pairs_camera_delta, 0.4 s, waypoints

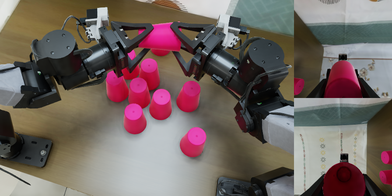R 61 -127 585, -77 -58 27, 1 41 91, 61. L -1 -127 583, 86 -46 22, 1 -42 -91, 50. Camera 705, -1 -40 -92

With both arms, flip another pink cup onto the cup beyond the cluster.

R: position x=+1 y=-1 z=-1 rotation rx=+0.5 ry=-0.3 rz=-0.3 grip=-1 | L: position x=+0 y=+0 z=-1 rotation rx=-0.1 ry=+0.2 rz=+0.4 grip=+40
